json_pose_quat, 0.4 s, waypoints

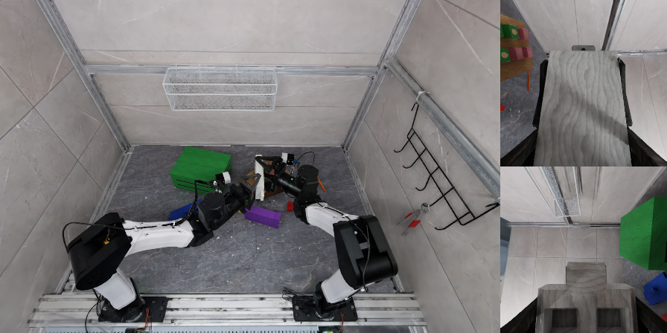R 393 -96 254, 57 82 3, 2 2 -100, 78. L 317 -86 252, 71 -71 1, -3 -2 100, 78. Camera -138 -54 877, 65 -1 -76, -1 -100 1
{"right": {"position": [0.393, -0.096, 0.254], "rotation": [0.684, -0.665, 0.206, -0.218], "gripper": 0.078}, "left": {"position": [0.317, -0.086, 0.252], "rotation": [0.650, 0.657, 0.257, 0.284], "gripper": 0.078}}

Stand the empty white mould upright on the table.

{"right": {"position": [0.394, -0.097, 0.253], "rotation": [0.684, -0.665, 0.206, -0.219], "gripper": 0.071}, "left": {"position": [0.317, -0.085, 0.251], "rotation": [0.649, 0.657, 0.257, 0.284], "gripper": 0.092}}
